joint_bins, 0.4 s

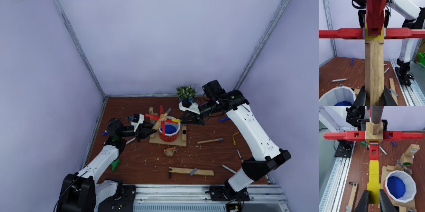R joints 25 95 114 -82 -51 -53, 248 -44 359, -8 81 -58, 100 5 -6, 18. L joints -12 68 35 40 74 -11, 236 93 305, 7 -100 5, -100 -7 6, 24. Camera -104 50 895, 64 3 -77, 1 -100 -3

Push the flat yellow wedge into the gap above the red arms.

130 129 131 128 129 128 0 128 128 128 128 128 128 0
